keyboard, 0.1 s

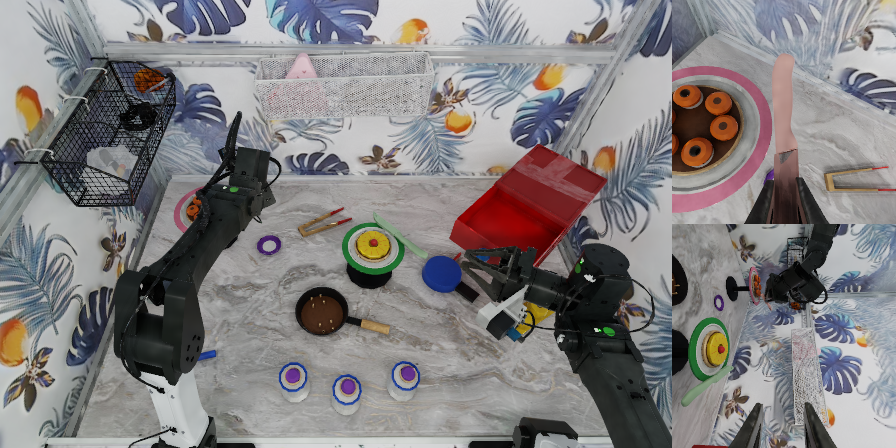R 233 571 375, -87 7 48, -5 -100 6, 30. L -199 677 622, -21 67 71, 89 -16 42, 18. Camera 874, 0 78 62, 100 -1 0

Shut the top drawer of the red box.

L> a2 f3 w2 x18
